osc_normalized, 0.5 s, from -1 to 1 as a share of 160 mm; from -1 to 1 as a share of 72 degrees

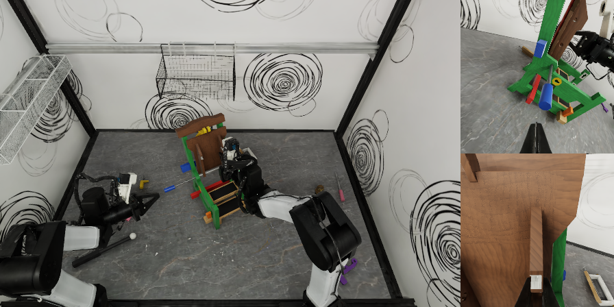R 454 -39 193, 87 47 -17, 48 -88 0, 8. L 327 187 127, 57 -80 -19, -63 -57 53, 3. Camera -125 -53 897, 64 -1 -77, -1 -100 1

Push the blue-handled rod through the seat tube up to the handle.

[0.000, 0.000, 0.000, -0.001, 0.002, -0.002, 1.00, 0.005, 0.012, 0.001, 0.000, 0.000, 0.000, 0.92]
